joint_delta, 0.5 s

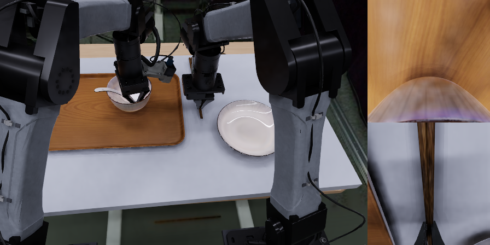R joints 16 121 84 -53 0 15, 373 -124 17, -1 0 -100, 1 -100 0, 7. L joints -23 133 107 -67 1 53, 400 56 33, -4 1 -100, -97 -25 4, 51. Camera -84 -5 564, 59 -10 -80, -10 -99 5

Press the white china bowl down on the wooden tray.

R500502503502501501493 L500500500500500500501
